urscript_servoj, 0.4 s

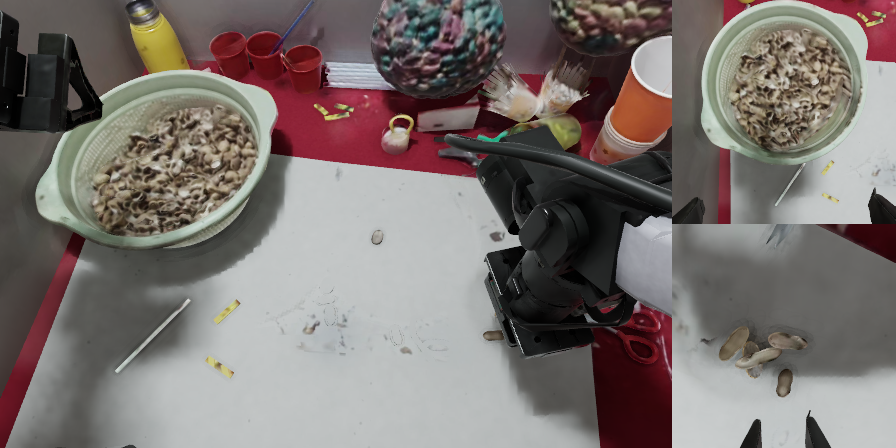R joints 22 81 50 -60 3 97, 209 -154 59, 2 -5 -100, -96 -27 0, 23. L joints 12 78 98 -83 6 12, 280 271 297, 46 0 -89, -2 -100 -1, 92. Camera 51 5 551, 48 7 -88, 8 -100 -4
servoj([0.3875, 1.4176, 0.8807, -1.0418, 0.0589, 1.6870]) # right
rq_move(191) # right
servoj([0.2091, 1.3555, 1.7053, -1.4557, 0.1069, 0.2050]) # left
rq_move(0) # left

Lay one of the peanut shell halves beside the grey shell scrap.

servoj([0.3817, 1.4582, 0.8554, -0.9933, 0.0128, 1.8185]) # right
rq_move(192) # right
